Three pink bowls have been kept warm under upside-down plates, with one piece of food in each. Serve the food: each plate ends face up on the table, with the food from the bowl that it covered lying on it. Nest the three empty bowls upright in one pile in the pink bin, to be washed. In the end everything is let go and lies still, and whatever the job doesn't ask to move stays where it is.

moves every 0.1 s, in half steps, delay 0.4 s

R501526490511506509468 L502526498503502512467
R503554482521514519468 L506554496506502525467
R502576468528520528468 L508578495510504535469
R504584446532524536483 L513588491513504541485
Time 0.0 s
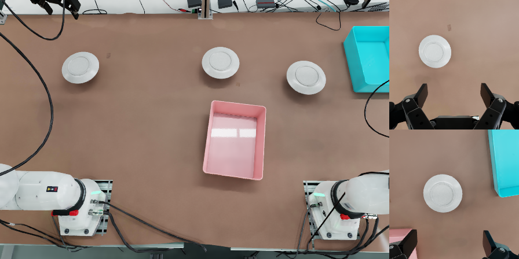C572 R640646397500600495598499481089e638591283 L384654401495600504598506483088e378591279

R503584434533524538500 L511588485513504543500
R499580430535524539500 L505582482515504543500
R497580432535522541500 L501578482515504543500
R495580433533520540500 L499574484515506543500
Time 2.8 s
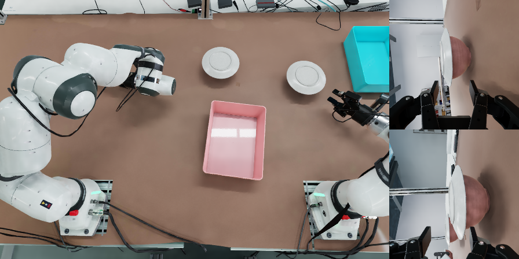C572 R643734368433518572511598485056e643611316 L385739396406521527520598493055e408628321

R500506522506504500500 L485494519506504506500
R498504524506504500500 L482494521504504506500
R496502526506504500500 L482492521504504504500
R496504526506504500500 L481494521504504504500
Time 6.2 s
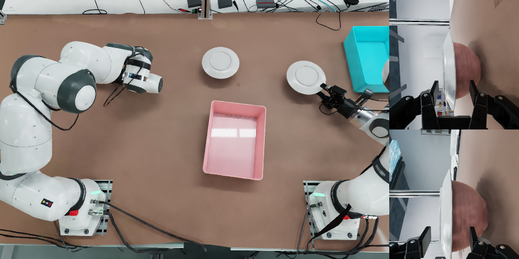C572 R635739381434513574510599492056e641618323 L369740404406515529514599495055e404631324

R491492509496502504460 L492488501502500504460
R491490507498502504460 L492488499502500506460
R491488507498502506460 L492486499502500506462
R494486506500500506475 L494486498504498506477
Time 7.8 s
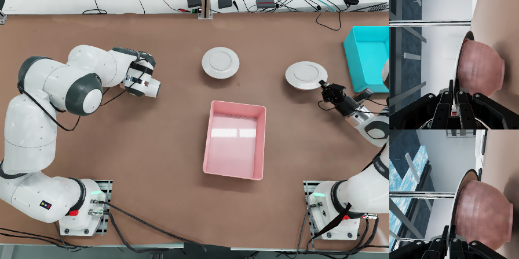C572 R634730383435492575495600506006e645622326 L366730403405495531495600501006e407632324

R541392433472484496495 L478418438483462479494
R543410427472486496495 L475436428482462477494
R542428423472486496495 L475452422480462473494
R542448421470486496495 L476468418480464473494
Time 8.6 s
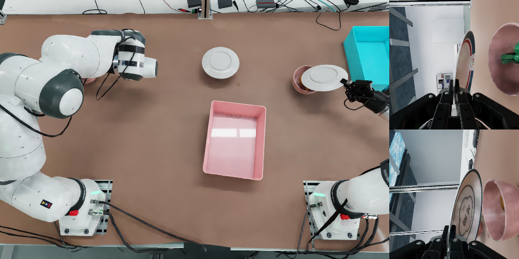C572 R649713372426512566504599487006e649601302 L363712395401510509510599495006e401617315

R561474432470486494495 L484488417480466469494
R545472453478490494495 L492488437484476477494
R543474457480492495495 L494488441486478477494
R539476457480492495495 L498490442486480477494
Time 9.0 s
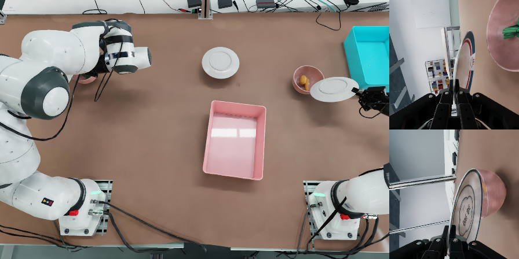C572 R657713361423525559509596472006e652596293 L359711385403523492524596490006e396612312

R539476455480492497495 L502492442486480477494
R530474466486494499495 L503488454487484481494
R528472472488496499495 L505488460489486483494
R524472474490496499495 L507488462489486483494
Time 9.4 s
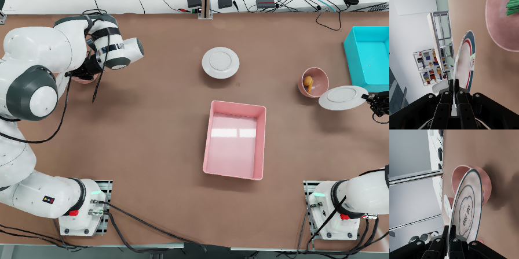C572 R664713355422533553514592464006e653595289 L356711379407531482534593488006e393608309

R522472473490496499495 L507488464489488483494
R522472475490496499495 L506488466491488485494
R520472477490496499495 L508488468491488485494
R520470477492498499495 L508488468491490485494
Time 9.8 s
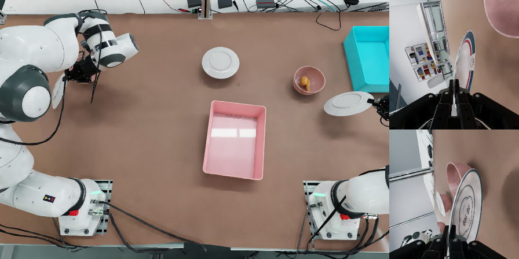C572 R669713350421539548518589458006e654594288 L355711373411537474541590487006e390606307

R519470479492498499495 L510488471491490485494
R519470479492498499495 L510488471491490485494
R515470483494498500495 L510488475493492487494
R509470487 L512488479493494489494
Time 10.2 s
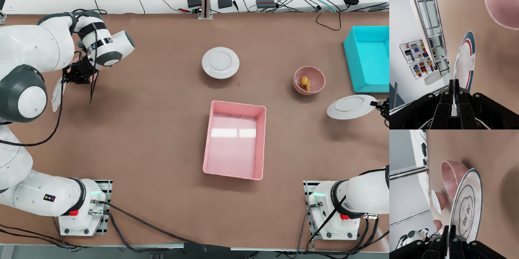C572 R671713347421542545520587455006e654594287 L354711371413540470545588487006e389605306

R507470490 L513488481495494492494
R505472492 L515488483495494492494
R505472492 L515488485495494492494
R505472492 L515488485495494492494
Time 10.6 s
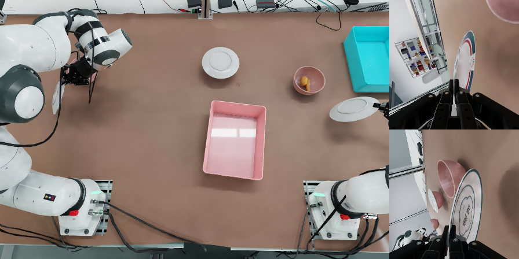C572 R673713346421544543522586453006e654594287 L353711369415542468547587487006e388604305

R504472496 L511486489494496494494
R502474500 L507486492
R500482502 L502490494
R496490502 L500494496
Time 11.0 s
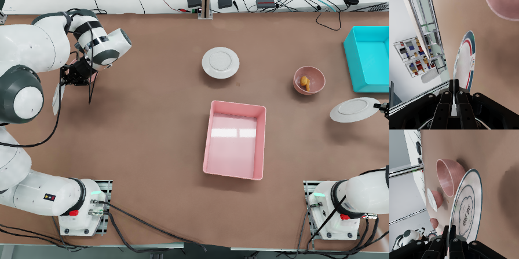C572 R673713345421544542522585452006e654594286 L354712368416543467549586487006e388604305

R494500500
R494508498
R494510498 L500504500
R494510498 L500504502
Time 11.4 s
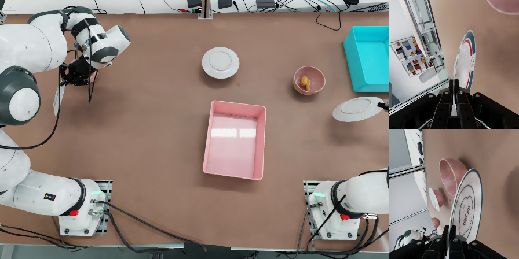C572 R674709345421544543521585452006e655593282 L355710367418545465551585487006e387603304

R496510500 L500504502
R498508500 L500504502
R500506502 L500504502
R500506502 L500504502
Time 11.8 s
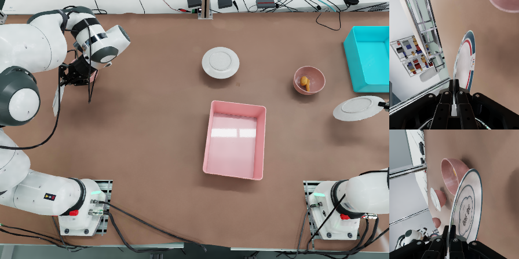C572 R674709345421543543521585452006e655592281 L355709367417544465551585486006e387603303

R500506502 L500504502
R500506502
R500506502
R500506502
R502506502 L502498504
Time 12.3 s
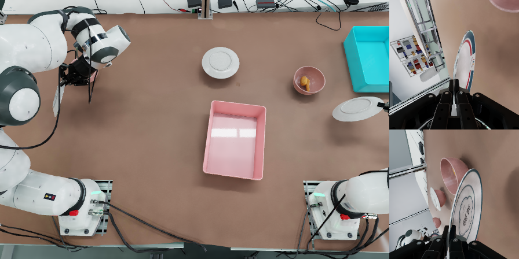C572 R673709344421543543521585452006e655592281 L355710367417544465551585486006e387603304

R502504502 L502498504
R502502502 L502498504
R502498504
R504496504
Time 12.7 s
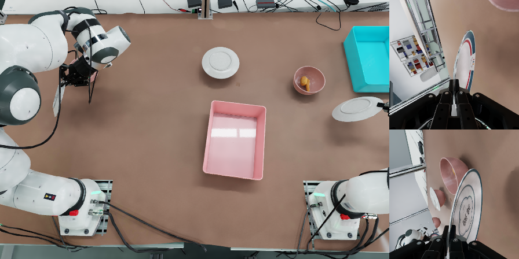C572 R673709344421544542521585452006e655592281 L355710367417544464551585486006e388603304

R504496506
R504496506
R504496506
R504496506462522521495 L500500500461520485494
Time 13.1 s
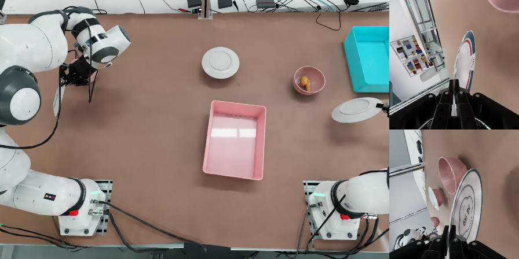C572 R673710344421544542522585452006e655593282 L355710367417544465551585486006e388603304

R502496504425544541495 L500500500422540468494
R502498502396558557495 L500500502391558454494
R500498500381566564495 L496500502383562450494
R502498500412548548495 L494500504412548462494
R502498500410550550495 L492498503408550461494
R502496498400556555495 L492498505399556457494
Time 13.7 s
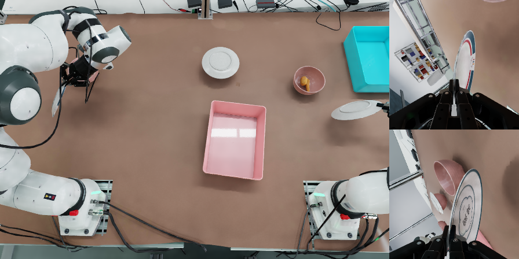C572 R673710345421544542501570429006e655593282 L356710367417543464556570455006e387603304

R502496498385564564495 L492496505381566452494
R500494498383566566495 L492496505379568449494
R500494498412550550495 L489496507408552463494
R500494496410552550495 L489496509408554463494
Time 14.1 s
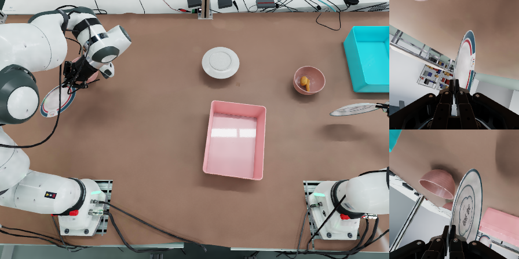C572 R673710345421545542470531410006e654593283 L356710367418544463552530420006e386603305

R498496496400558555495 L487496511399560459494
R498496496389564562495 L487496511383570452494
R496498496414550550495 L487496511414552466494
R494498494410552552495 L487496511410554464494
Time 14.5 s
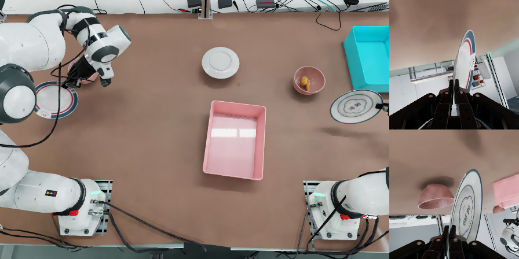C572 R674710346421545542443472422006e654593284 L356710366419544462526470408006e385603305

R497528490429542539495 L487524509430544473494
R499556486444534532495 L487554511444538476494
R499582484456526523495 L487580511461530483494
R502602478461520519495 L489600513469526484494
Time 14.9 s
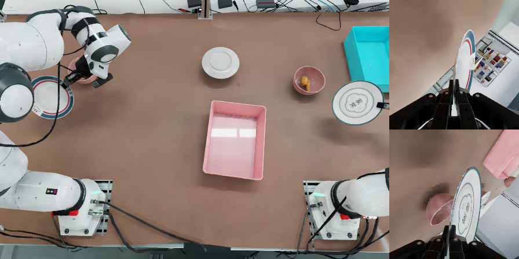C572 R675710346421545542441425469006e653594286 L357711366419544463488424436006e384604306

R504612476461518517495 L489606511471524484494
R508610476463518517495 L489604511473524484494
R511602481465518516495 L489600513473524482494
R515596483467518516495 L491596517473524482494
